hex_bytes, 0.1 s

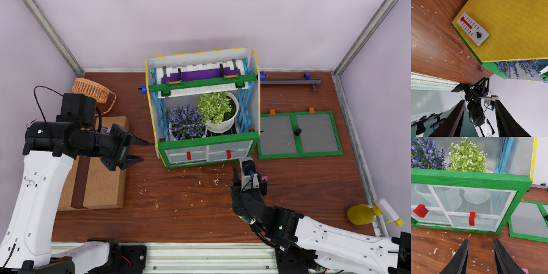R 104 729 232, -18 37 91, 98 -4 21, 34. L -174 609 246, 64 75 18, 39 -52 77, 42. Camera 875, -1 91 42, 100 1 0

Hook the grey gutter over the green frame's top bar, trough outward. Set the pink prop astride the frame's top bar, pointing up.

82E8967F78057D3816A0D7D28158177E47EF8868B9
